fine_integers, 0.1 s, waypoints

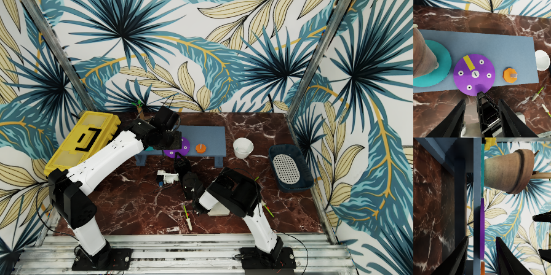R 374 50 123, 93 38 0, 0 0 100, 44. L 383 60 222, 51 -18 -84, -7 -98 17, 50. Camera -115 -56 882, 62 -2 -78, -1 -100 2
37395,5014,12302,10023,14826,14905,4431,38330,5986,22162,28489,-345,7888,5045

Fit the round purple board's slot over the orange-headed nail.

37627,5112,12290,9987,14817,14955,4472,38276,6002,22115,28570,-277,7834,5002
